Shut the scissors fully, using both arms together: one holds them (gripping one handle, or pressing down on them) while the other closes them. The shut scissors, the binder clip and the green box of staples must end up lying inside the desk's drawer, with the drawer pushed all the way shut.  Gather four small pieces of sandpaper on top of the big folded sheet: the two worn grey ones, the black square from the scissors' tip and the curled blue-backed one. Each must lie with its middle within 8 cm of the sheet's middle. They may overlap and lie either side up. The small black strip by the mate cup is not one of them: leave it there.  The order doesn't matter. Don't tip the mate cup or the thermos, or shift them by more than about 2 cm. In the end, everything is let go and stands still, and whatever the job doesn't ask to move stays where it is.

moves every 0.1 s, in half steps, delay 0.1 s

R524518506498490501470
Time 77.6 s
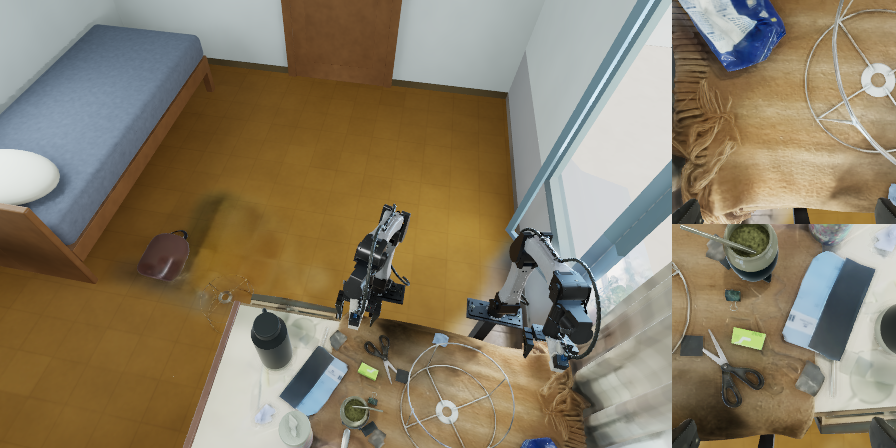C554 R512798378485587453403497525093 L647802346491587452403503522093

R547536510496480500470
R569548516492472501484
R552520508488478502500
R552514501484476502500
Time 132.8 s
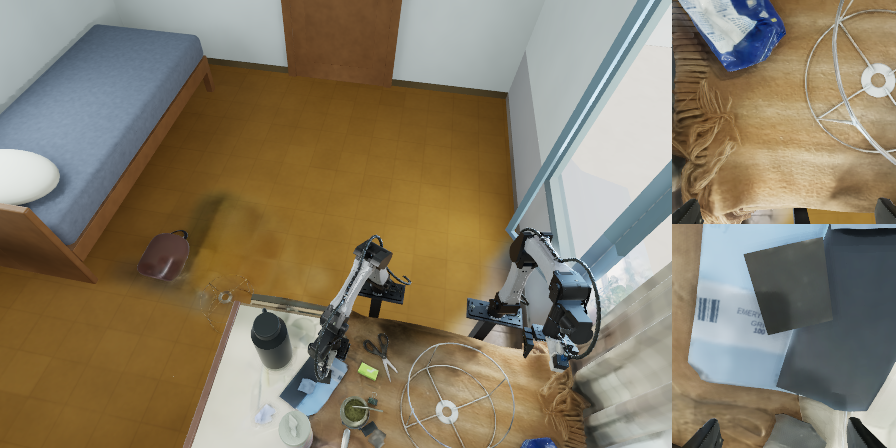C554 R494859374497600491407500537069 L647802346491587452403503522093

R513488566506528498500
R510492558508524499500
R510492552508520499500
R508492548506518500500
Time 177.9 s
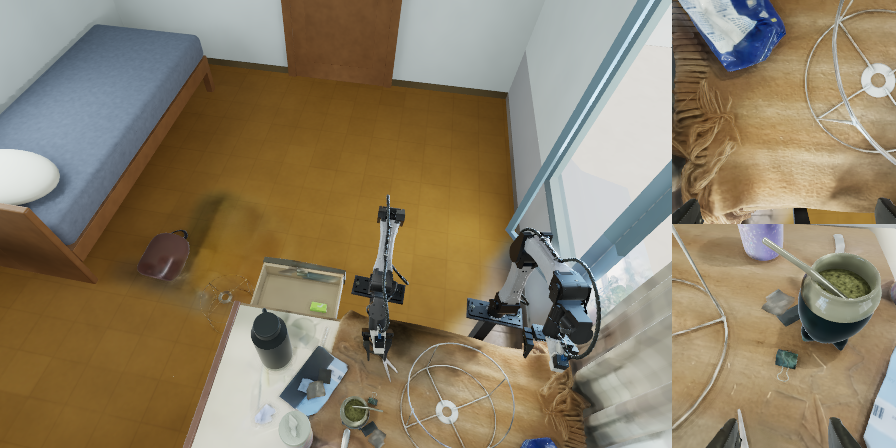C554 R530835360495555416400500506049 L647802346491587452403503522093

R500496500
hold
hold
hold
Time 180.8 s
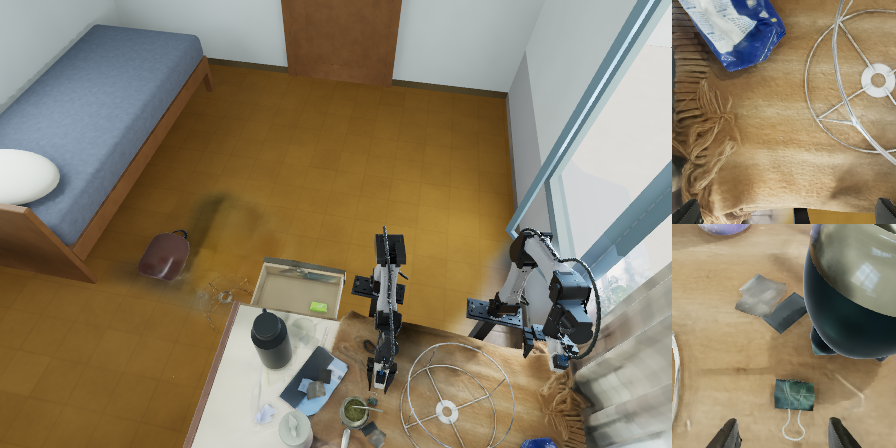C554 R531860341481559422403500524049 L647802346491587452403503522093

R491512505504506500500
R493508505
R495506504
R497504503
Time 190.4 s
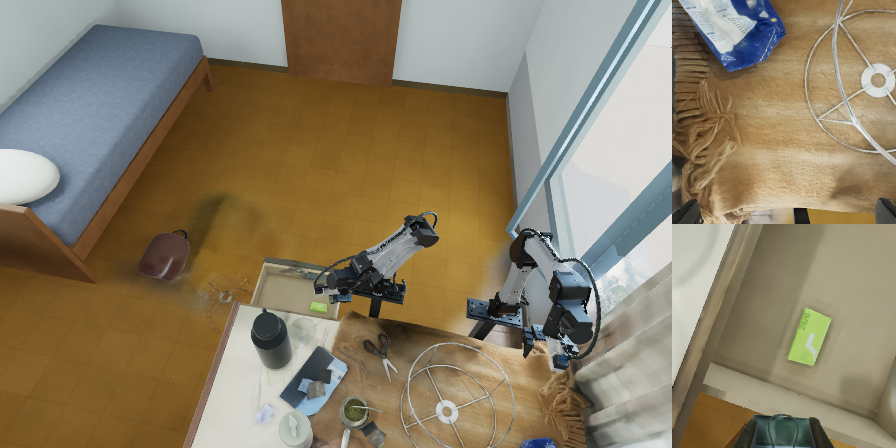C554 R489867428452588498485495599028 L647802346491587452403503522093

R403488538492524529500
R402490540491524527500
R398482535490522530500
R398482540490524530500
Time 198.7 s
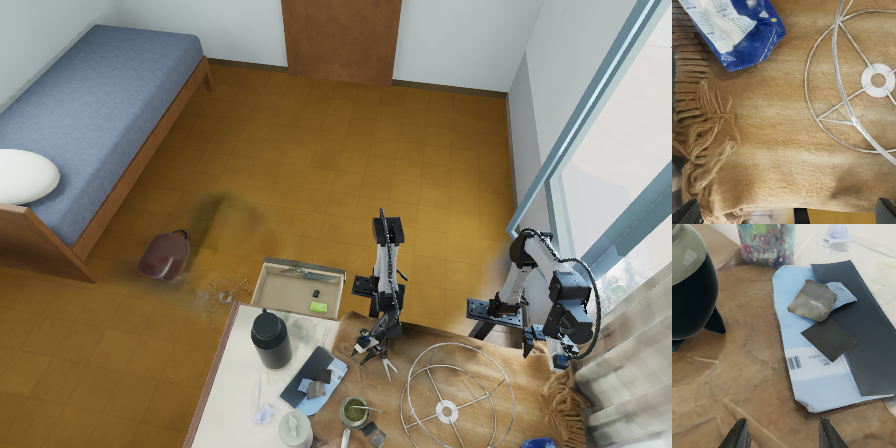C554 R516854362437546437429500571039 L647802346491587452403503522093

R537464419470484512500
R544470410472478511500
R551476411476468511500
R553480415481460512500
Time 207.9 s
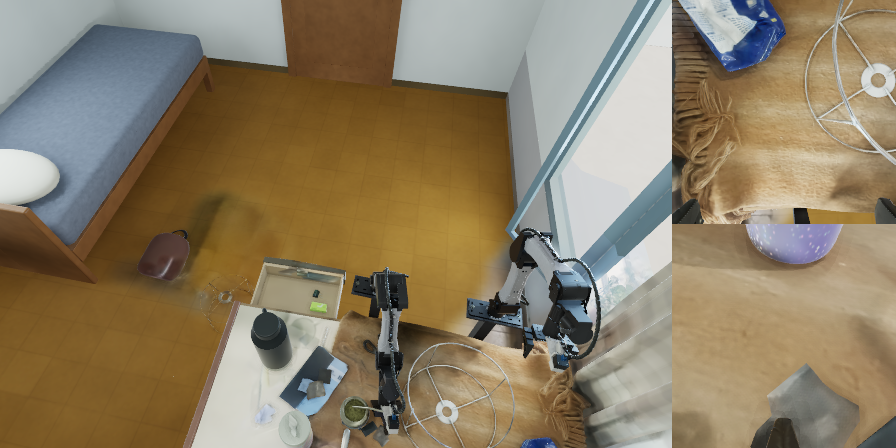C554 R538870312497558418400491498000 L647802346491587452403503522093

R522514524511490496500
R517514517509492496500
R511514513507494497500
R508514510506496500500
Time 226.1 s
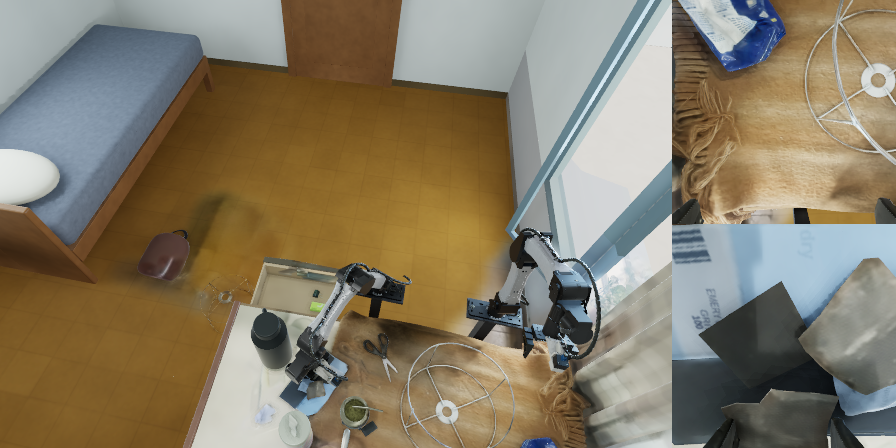C554 R476866362501600498439499421052 L647802346491587452403503522093

R501508504
hold
hold
hold
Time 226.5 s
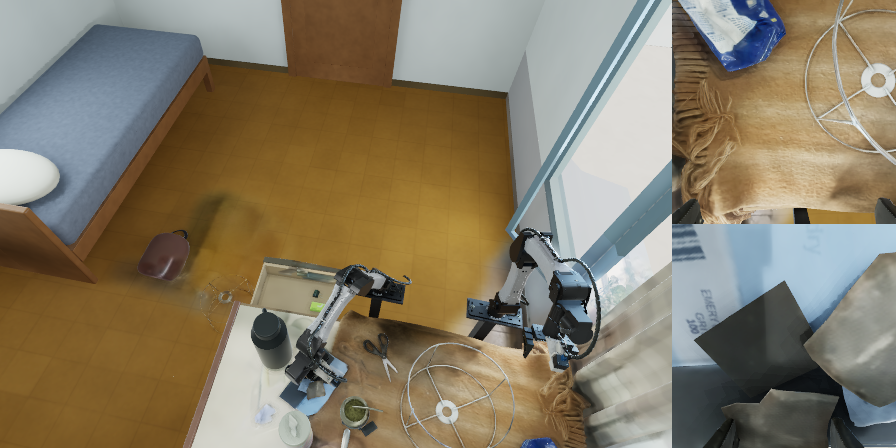C554 R476867363501600499438500422052 L647802346491587452403503522093

R503500501500500500514
R503500501500500500511
R502498499500500500506
R499496498
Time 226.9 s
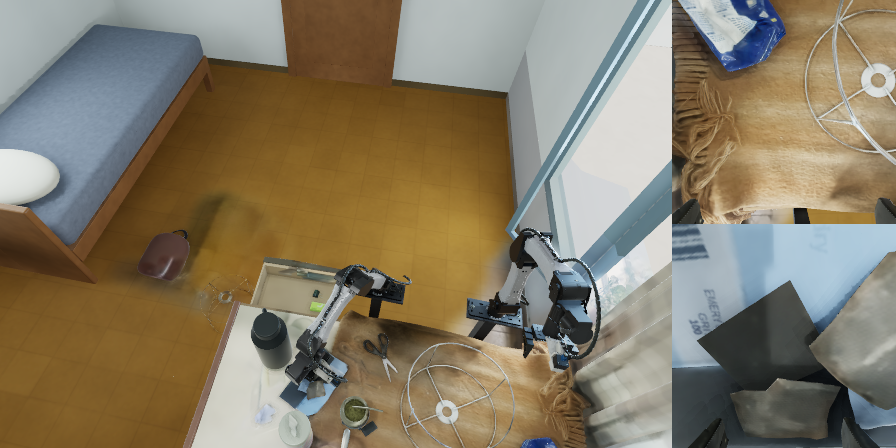C554 R477867363501600500438501422063 L647802346491587452403503522093

R499496496
R497496497
R499460496
R497426497
R526428507498504501500
R558446522498506501500
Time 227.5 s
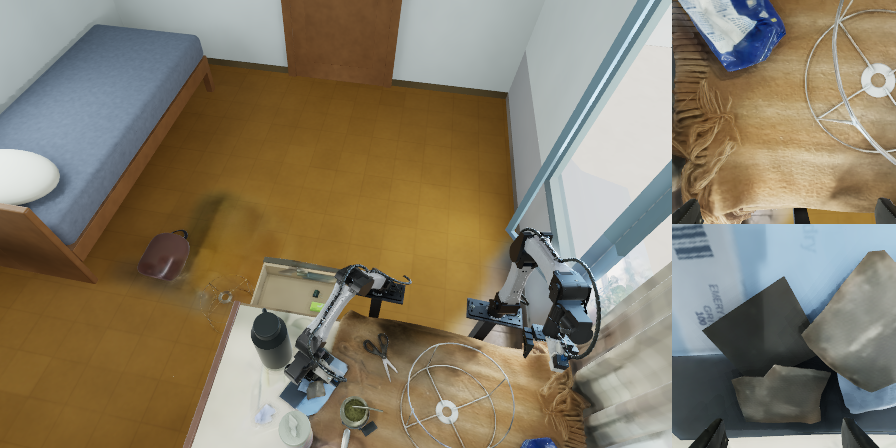C554 R476862362500600499437499422063 L647802346491587452403503522093

R586468539499508498500
R594470532491508499500
R585470520481508501500
R579474514474508499500
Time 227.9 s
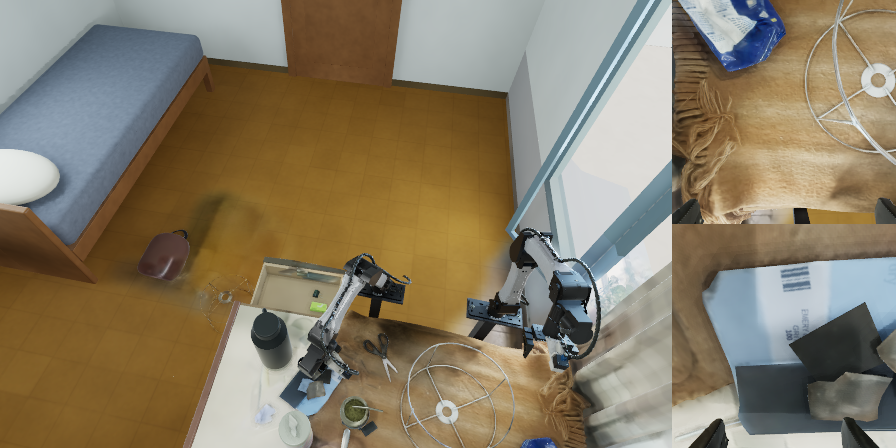C554 R490860371503600502435503424063 L647802346491587452403503522093

R579476510469508497500
R583480504464506495500
R582480502464504495500
R582480500465504492500
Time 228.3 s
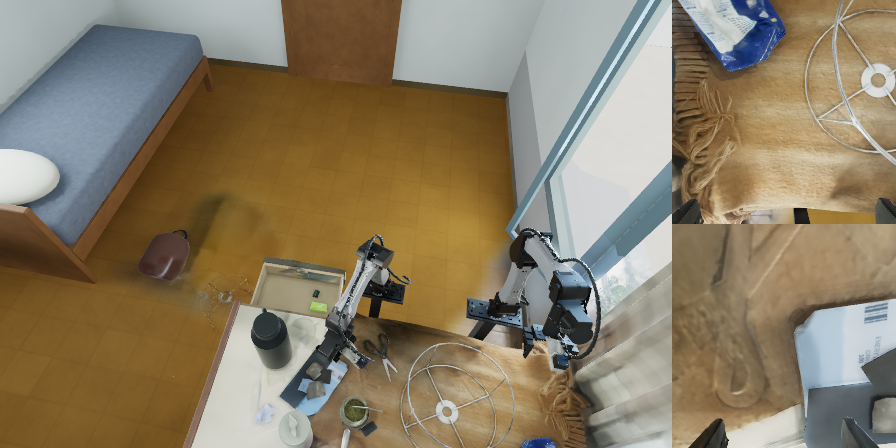C554 R503859377504600492432497426063 L647802346491587452403503522093

R584480500467504492500
R564482494471502492500
R563484497484500491500
R556484495494498490500
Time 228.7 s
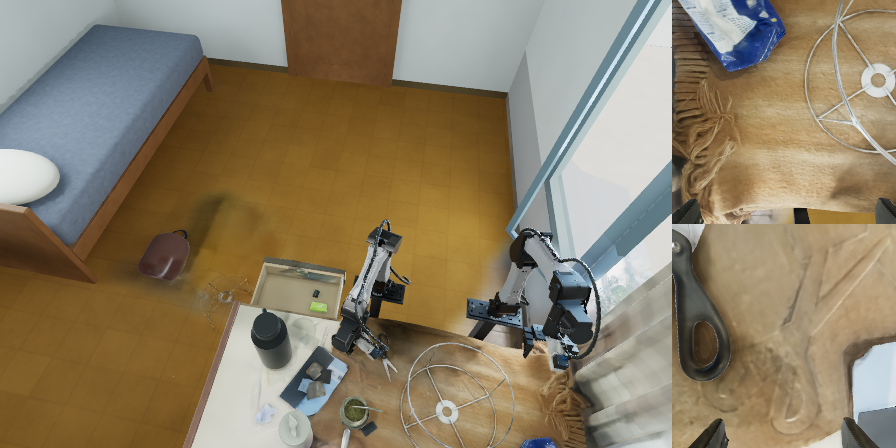C554 R514858380507598484431493428063 L647802346491587452403503522093

R553488499498498490500
R548496507503498490500
R543500511505498490500
R539504511505498492500
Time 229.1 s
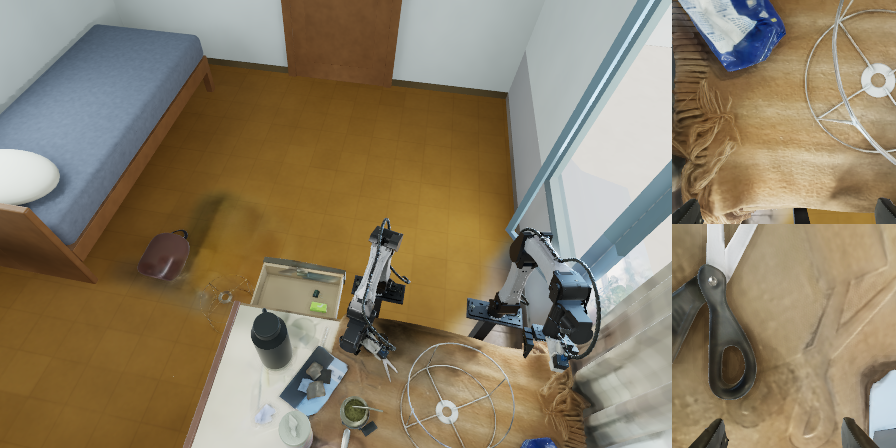C554 R520859380510599486432496427063 L647802346491587452403503522093

R533502508503498492500
R526506505502498493500
R519510504500498494500
R516514502500498494500
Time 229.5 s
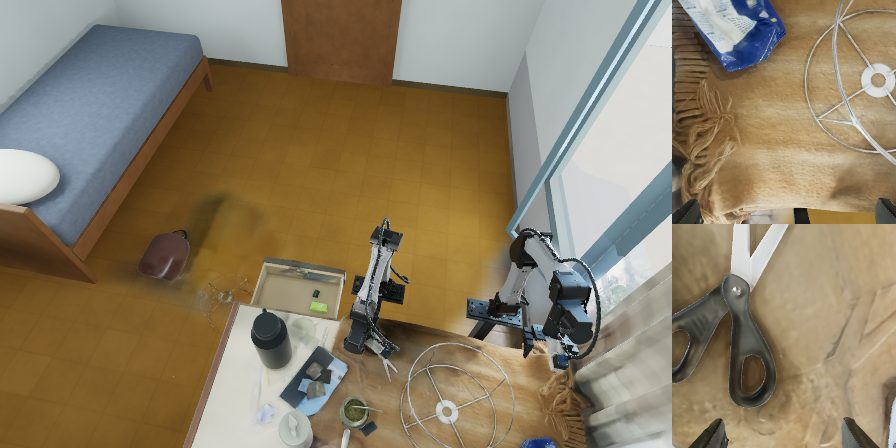C554 R522860382511599489433499426063 L647802346491587452403503522093

R514518499498498494500
R513518495496498495500
R512512493496498495500
R512506491494498496500
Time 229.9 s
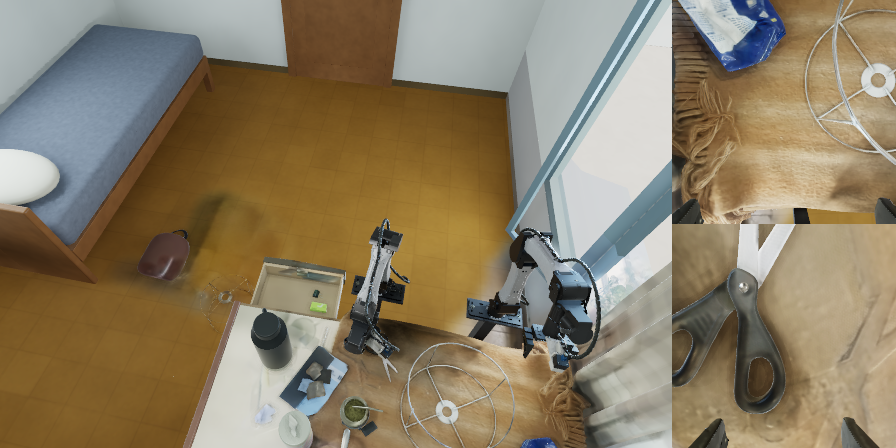C554 R523862383511599490432500426063 L647802346491587452403503522093

R511500489494498496500
R512500491496498495500
R512500493496498495500
R512500493496498495500
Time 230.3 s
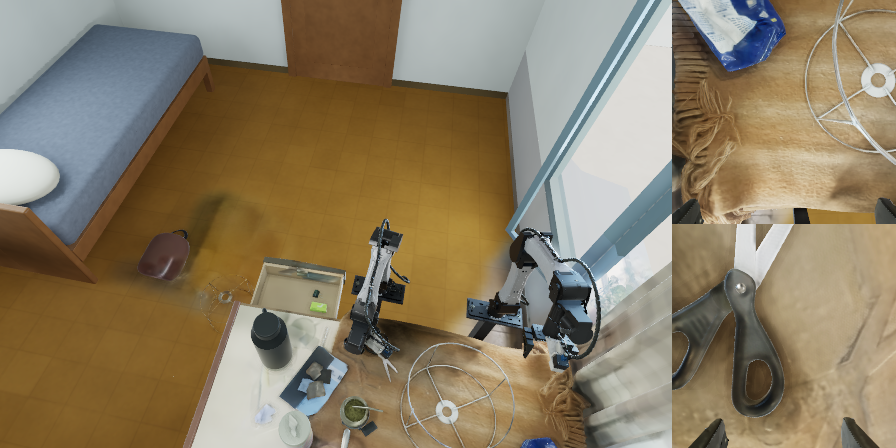C554 R523862382511599490432500426063 L647802346491587452403503522093

R510500494
R507500495
R506500498
hold
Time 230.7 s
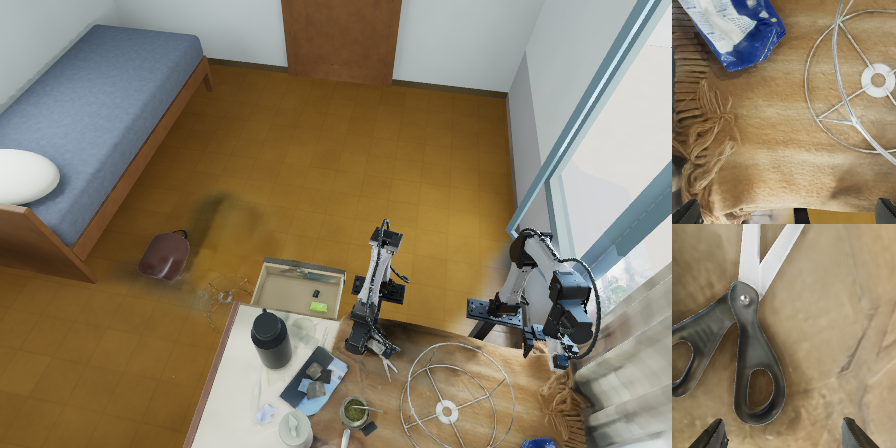C554 R524862382513598488433500426063 L647802346491587452403503522093

hold
hold
hold
R500506500500500500460
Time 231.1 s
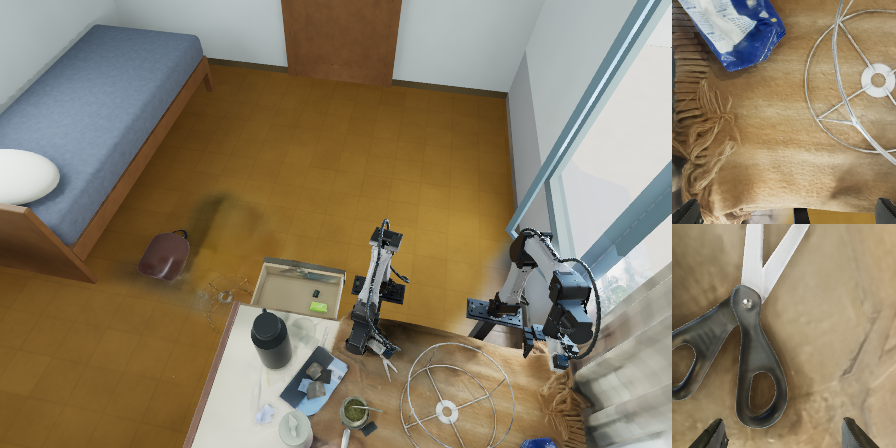C554 R524862382514598488433500426063 L647802346491587452403503522093

R500516500500502500460
R503524501500502500478
R504528499
R503518497
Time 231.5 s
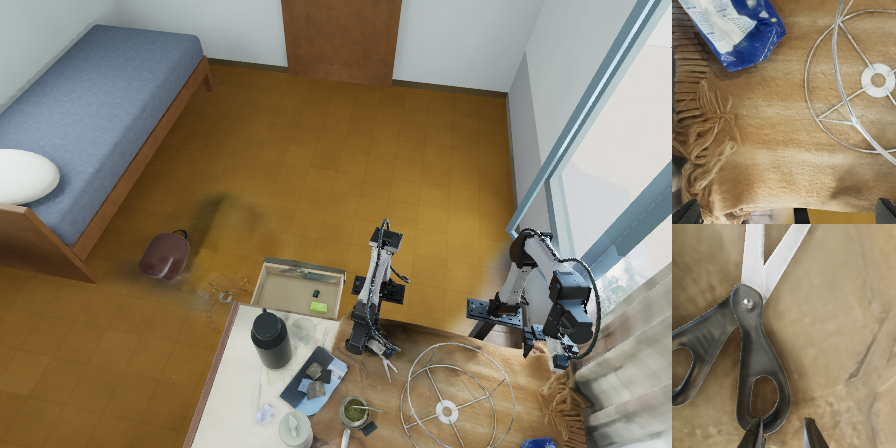C554 R525865383514598488433501426023 L647802346491587452403503522093

R500516494
R498516494
R499520496
R499522498
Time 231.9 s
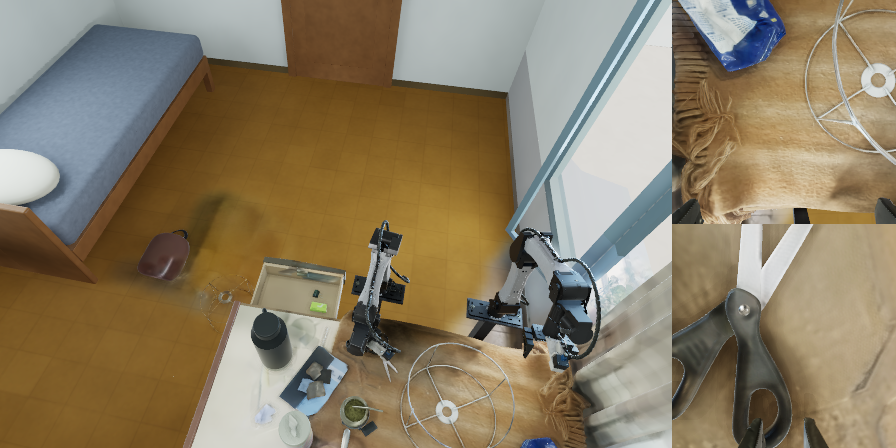C554 R525868382514598488432500426023 L647802346491587452403503522093

R499522498
R499518496
R499512496
R499506496
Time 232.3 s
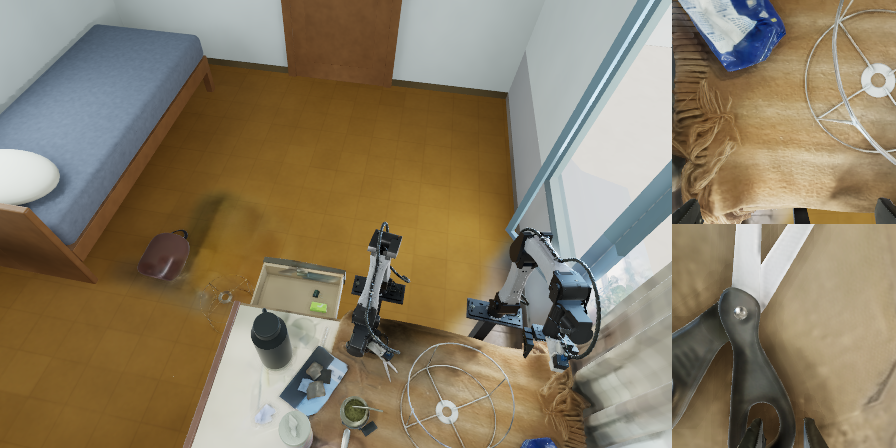C554 R525870382514598488432500426023 L647802346491587452403503522093

R499504498
hold
hold
hold
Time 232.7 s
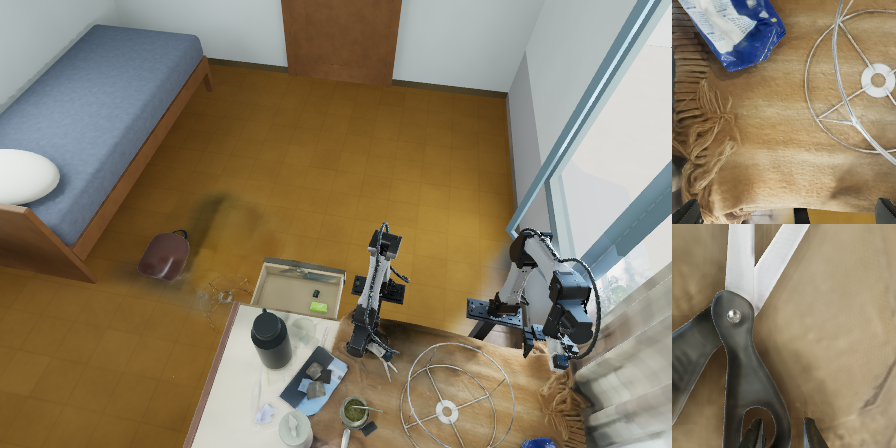C554 R525871382513598488432500426023 L647802346491587452403503522093

hold
hold
R498502501500500500477
R498502501500500500477
R500502504503500501489
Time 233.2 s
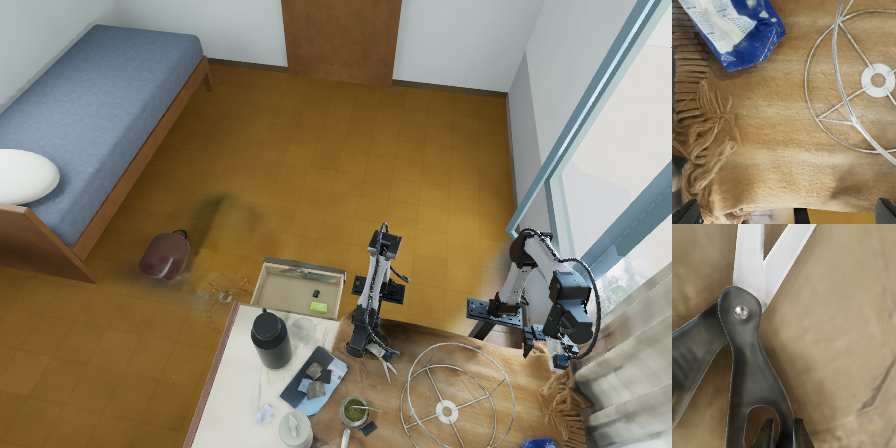C554 R525871381513598487432499426012 L647802346491587452403503522093

R500502504503500501489
R500502504503500501489
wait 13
R499480503 L476508516498502505460
R500458504 L450516532497506510460
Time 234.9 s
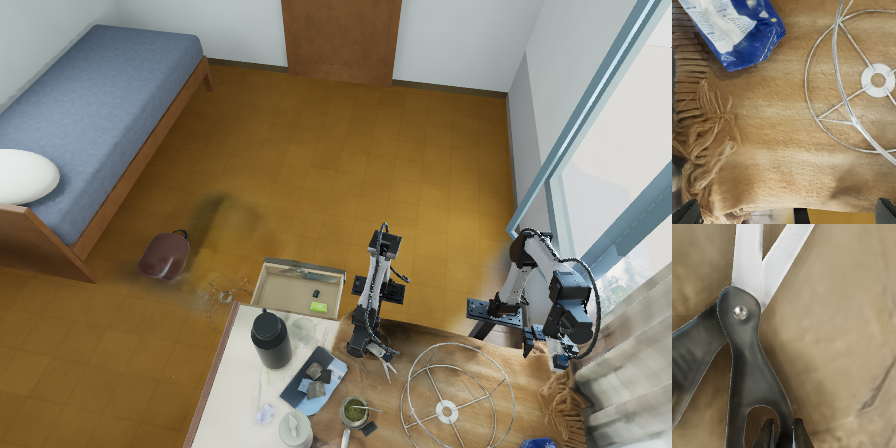C554 R525871381513598487432499426012 L647802346491587452403502523076

R499438503 L432520546494506513460
R499436496 L445510536492502512460
R489436500490510497490 L448508531491500514460
R485440510487518494490 L443514529491498514474
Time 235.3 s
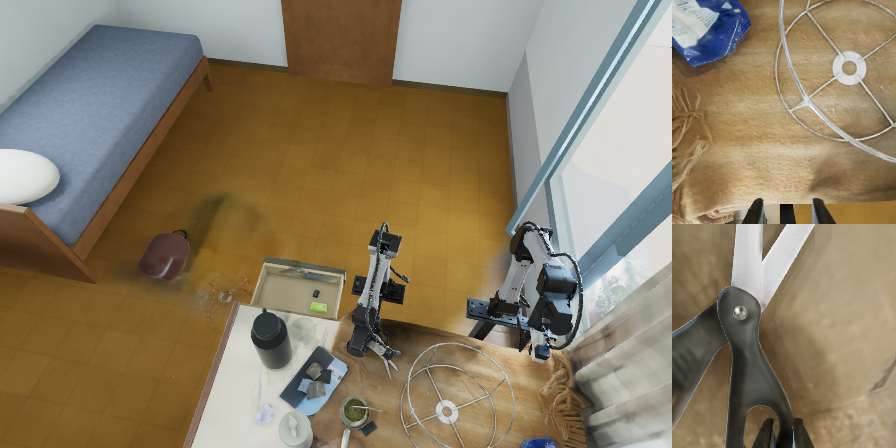C554 R525866384514599493432505427012 L636805354483586452404497529009

R480442521488526492490 L433520537491500516491
R484452515488524492490 L448512527492498514500
R488460518487524490490 L453508523491494514500
R486464520487526490490 L448514520493494516500
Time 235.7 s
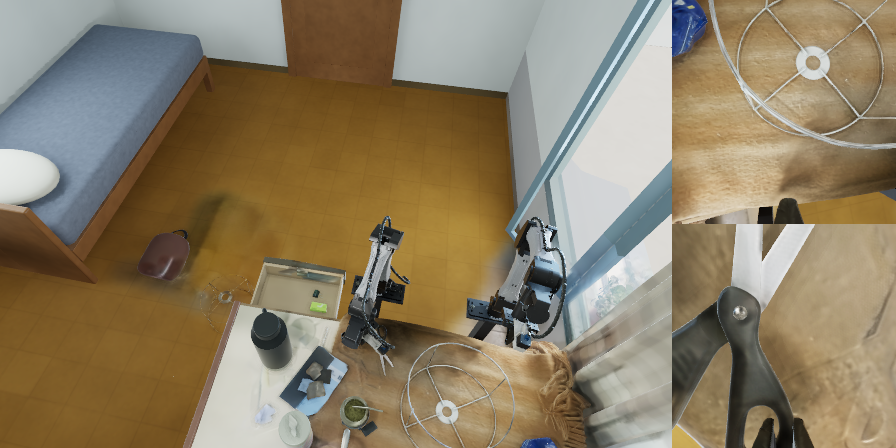C554 R522861389515599492425506435012 L626808361474583451406491534000

R481464529486530492490 L435522532493496516500
R486468518487524494490 L450514521492494514500
R486474518488524496490 L451512517493490516500
R482478520488526496490 L448514516494488517500
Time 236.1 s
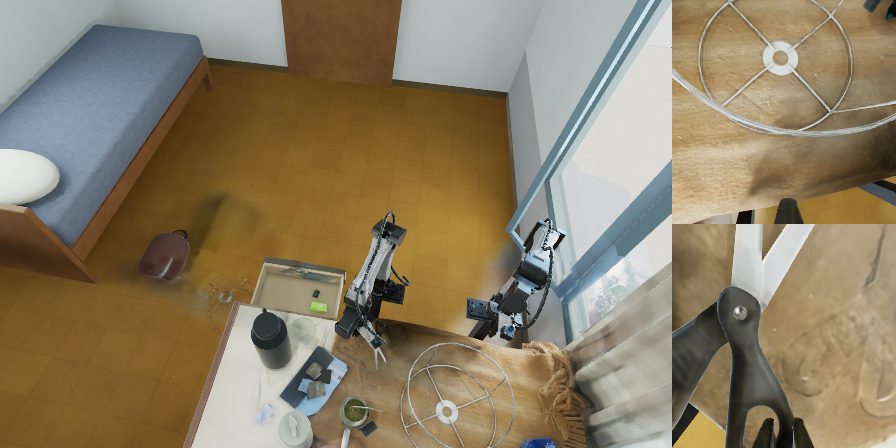C554 R520859394515598490417507445012 L616812368467581452409485539000

R476480527487530499490 L437520525495492519500
R479478519486524501490 L451514517494490517500
R481482516486524503490 L449512513495486519500
R477486518487526505490 L443514514495486521500
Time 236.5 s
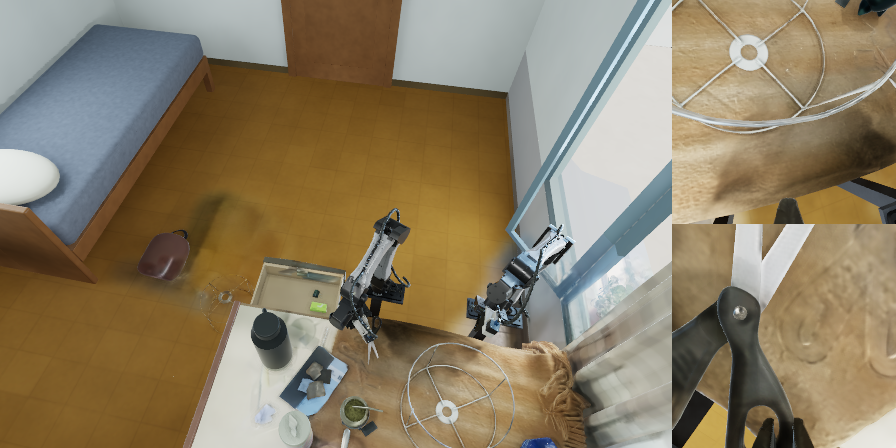C554 R517859400514598488410508457012 L606816375460579453411479541000

R471490524490530506490 L431522521497490520500
R472488515488524509490 L447516512496490519500
R472484511489524511490 L443514509497488520500
R475482512489526511490 L438518511499488524500
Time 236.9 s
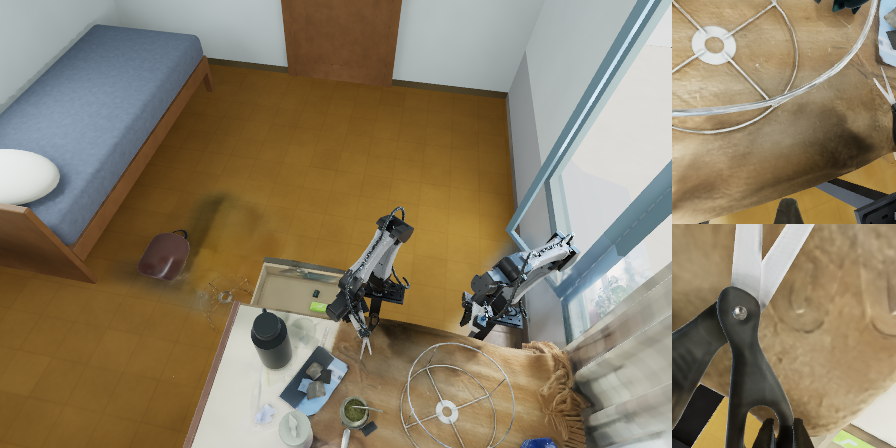C554 R515860405512598487405508469012 L596821380454576455413472542000

R473480515490530513490 L426526520501490525500
R476480511491526510490 L440520512500490522500
R480480510491526510490 L437516509502488523500
R483478511493528509490 L432518512503488525500
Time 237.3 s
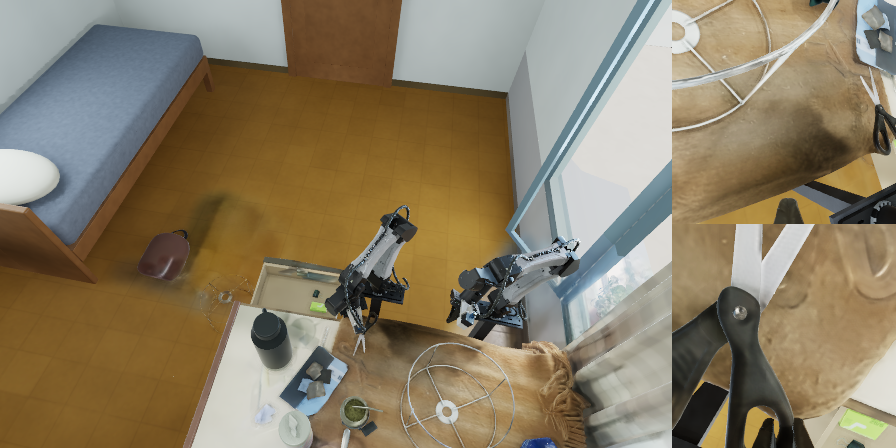C554 R513859408508599486402505481012 L587826385448574457416464541000

R484476515493532509490 L424524519505492528500
R487476510493526509490 L437520514503492525500
R488476509492528507490 L436518512504490526500
R491476510492530507490 L429516515505490528500
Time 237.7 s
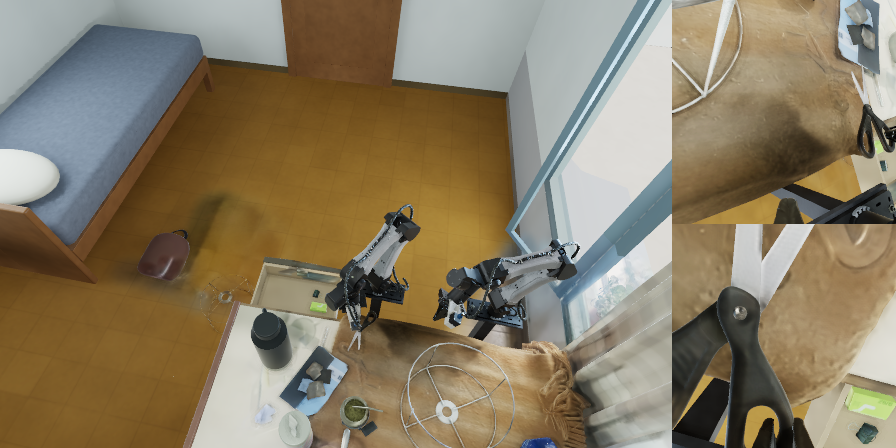C554 R513858411504599486400504493012 L577832390441571460420455539000

R490474513493534509490 L420526520507492529500
R490476508493528509490 L435522515508492525500
R490480502492520507490 L432518513508492527500
R488486496492512507490 L427514518507494529500
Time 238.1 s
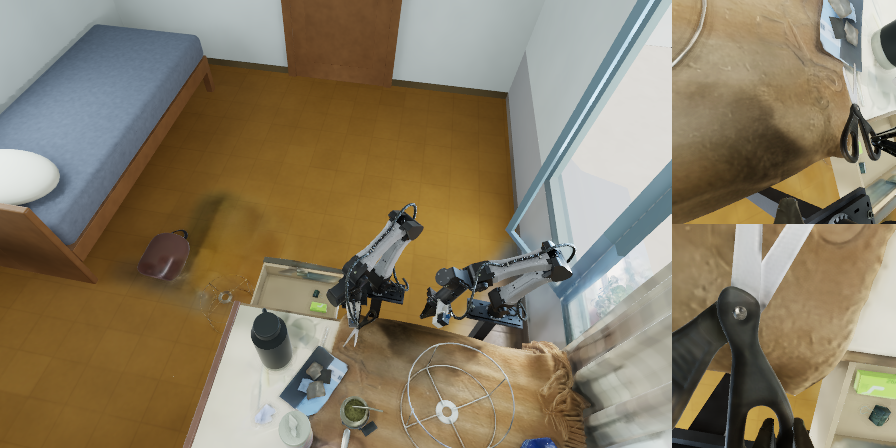C554 R513856413502599487400503506012 L567838395436567463424446536000

R487486494490508508490 L417524524510496531500
R486486492490506508490 L434520517508496525500
R486486491490504508490 L431518510511496524500
R487486490490502508490 L425516506517500521500
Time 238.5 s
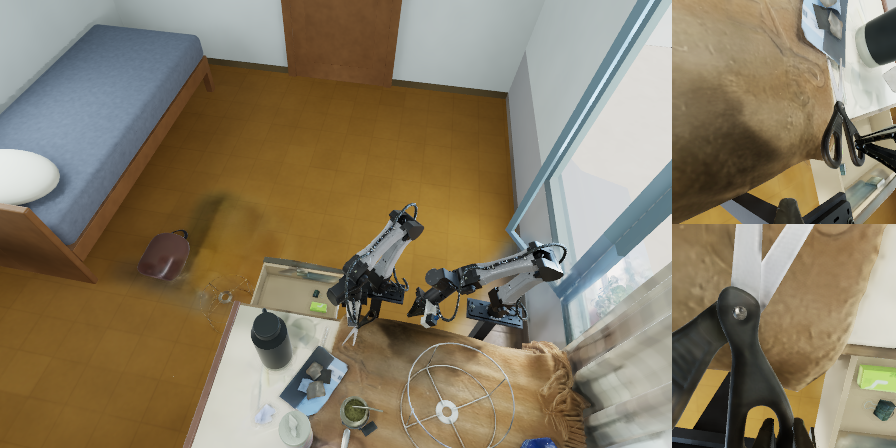C554 R513856413501599486400502508012 L557843398430563466428438533000

R489490489491502505490 L415528507521506520500
R490492491493500505490 L431516510517506517500
R493494492 L424504497523510515500
R497496493 L414498488527514513500
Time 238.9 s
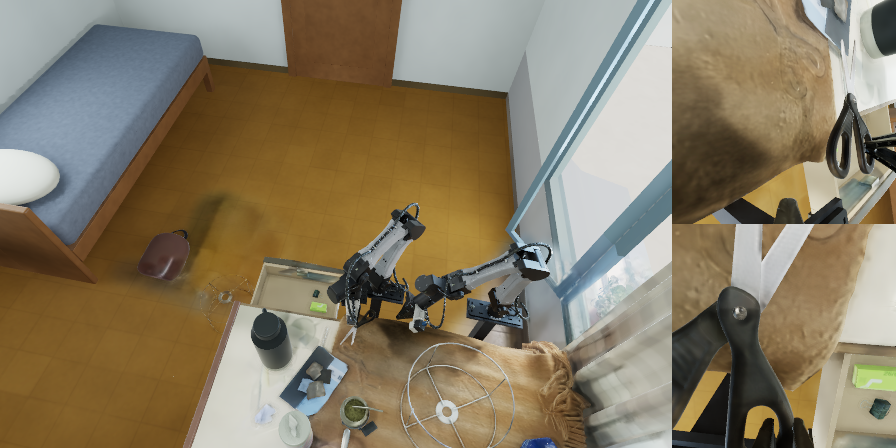C554 R512855413499599485400500510012 L548852400429565475430435529000

R497496493 L414506482530516510500
R500496494 L421524484533522502500
R500496496 L426530486535528495500
R499496496 L438520490528524495500
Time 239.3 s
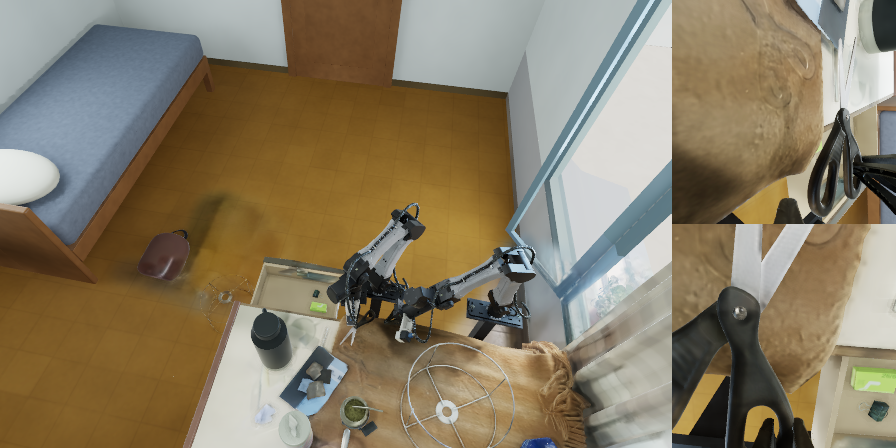C554 R512855413498599484400500510012 L536856396427568490432430522000

R499496498 L444526500529528493500
L451534513531530490500
L461530532524524491500
L482522548514516492500
